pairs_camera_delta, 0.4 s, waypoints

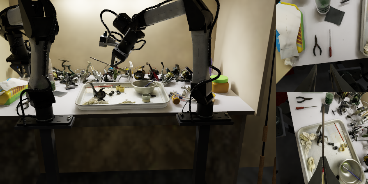R -112 -124 1197, -54 71 46, 23 -40 89, 3. L -487 -75 1148, 3 84 55, 100 2 -9, 34. Camera 470, 0 -94 -34

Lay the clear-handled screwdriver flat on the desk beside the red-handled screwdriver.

R: position x=-100 y=-1 z=+5 rotation rx=-14.8 ry=+22.4 rz=+18.3 grip=-3 | L: position x=+0 y=+0 z=+0 grip=+1
